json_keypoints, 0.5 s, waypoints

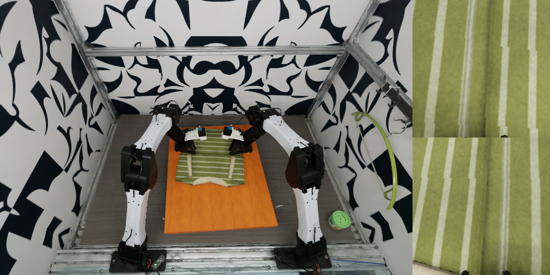R 410 -67 125, -12 62 -77, 99 0 -15, 25. L 416 107 125, -9 -55 -83, -99 2 10, 25. Camera -125 68 897, 62 -2 -78, -2 -100 1
{"right": {"points": [423.7, -141.9, 217.7, 387.6, -67.1, 128.3, 431.7, -67.3, 121.5]}, "left": {"points": [427.1, 172.4, 224.5, 393.8, 107.0, 127.0, 438.3, 106.3, 122.5]}}

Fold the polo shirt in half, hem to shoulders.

{"right": {"points": [422.3, -136.5, 206.4, 388.7, -61.6, 116.2, 431.6, -62.3, 110.1]}, "left": {"points": [426.2, 173.1, 210.9, 395.7, 107.4, 112.7, 439.6, 106.7, 109.4]}}
